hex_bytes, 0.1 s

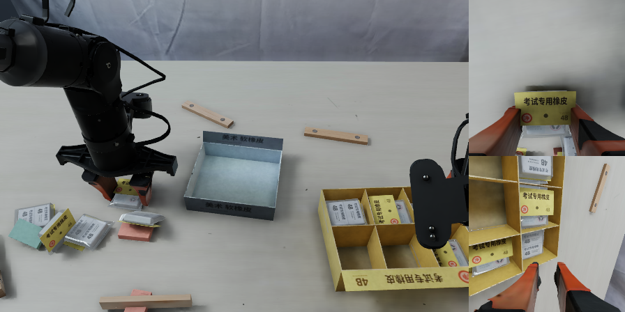R 255 373 308, 3 81 59, -3 -59 81, 18. L -160 463 390, 4 100 1, 98 -3 -17, 46. Camera 476, -1 71 71, 100 1 0

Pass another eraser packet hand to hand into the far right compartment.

80080080080D7FA7FACC57F37FF7E28017F17F2FF2
